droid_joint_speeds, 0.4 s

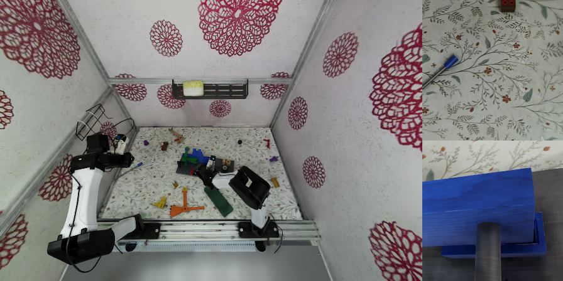R joints 50 108 52 3 34 54, 347 -46 38, 77 1 -64, -17 -96 -22, 16. L joints 15 66 78 -67 10 15, 275 344 271, 57 -4 -82, -7 -100 0, 24. Camera -118 -61 887, 64 -1 -77, -1 -100 0

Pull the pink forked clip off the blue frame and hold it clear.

[-0.07, -0.05, -0.22, 0.46, -0.24, 0.15, 1.00, 0.00, 0.00, 0.00, 0.00, 0.00, 0.00, 0.73]
